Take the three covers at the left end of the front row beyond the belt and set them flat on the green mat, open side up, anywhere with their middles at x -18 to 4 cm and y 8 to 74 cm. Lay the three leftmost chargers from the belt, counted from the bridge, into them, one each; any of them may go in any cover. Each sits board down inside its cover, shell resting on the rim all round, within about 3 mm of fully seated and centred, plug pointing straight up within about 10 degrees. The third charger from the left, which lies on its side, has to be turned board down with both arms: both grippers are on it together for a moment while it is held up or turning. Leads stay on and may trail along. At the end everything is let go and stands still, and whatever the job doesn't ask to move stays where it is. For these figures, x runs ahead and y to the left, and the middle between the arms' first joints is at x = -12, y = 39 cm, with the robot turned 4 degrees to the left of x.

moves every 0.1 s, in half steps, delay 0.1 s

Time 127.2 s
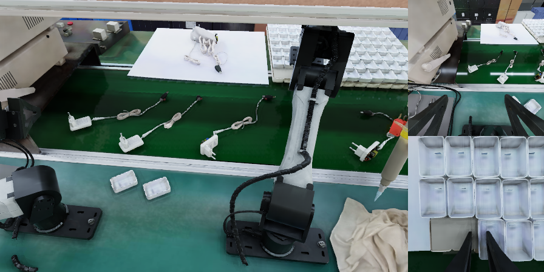C546 R578629451505589546600499492024 L406581350510551585599501488094

R500502503500500500476
R500502503500500500492
hold
hold
hold
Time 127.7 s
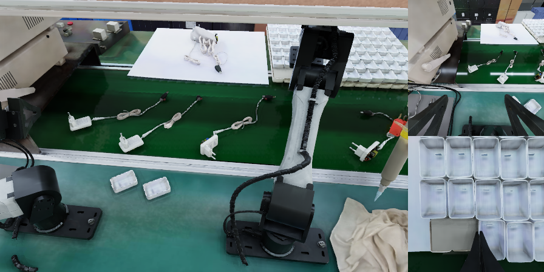C546 R578629451505589546600499492001 L406581350510551585599501488094

R500478490497502500499
R499456479493502499499
R473422476492504488499
R448400476490504477499
R392430461475498467499
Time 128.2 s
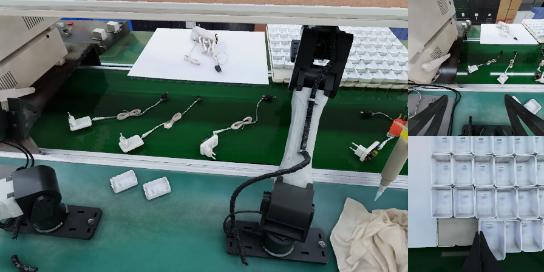C546 R577624452507588546600496492001 L406581350510551585599501488094

R353432455472492459499
R340426450475488451499
R348426443476488447499
R367432436479488444499
R383436431483490442499
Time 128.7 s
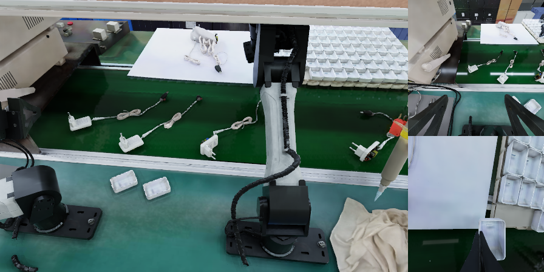C546 R540622448522592533596473510001 L406581350510551585599501488094

R390458423482488439499
R391478419481484438499
R391478409482480436499
R394474406485478436499
R399476400488476436499
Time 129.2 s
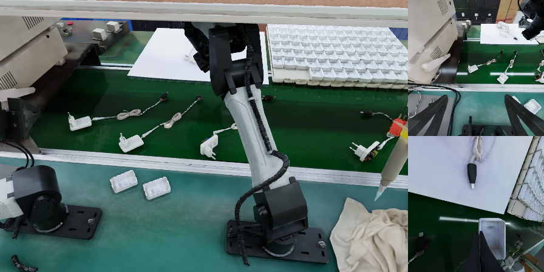C546 R506620437543584534579447531001 L406581350510551585599501488094

R403474398490472436499
R405458395498470439499
R408440392503466443499
R414440384502462447499
R418434382502458450499
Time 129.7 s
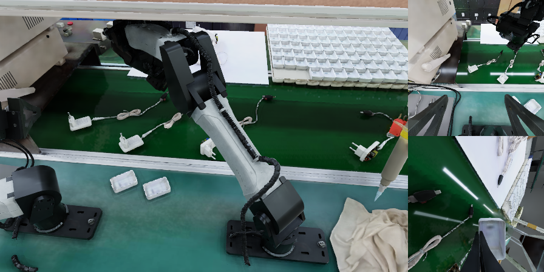C546 R475619417554571546551429550001 L406581350510551585599501488094

R439428368494450457499
R457412359491442464499
R496412343476436478499
R516420338465434495499
R539442351456436510499
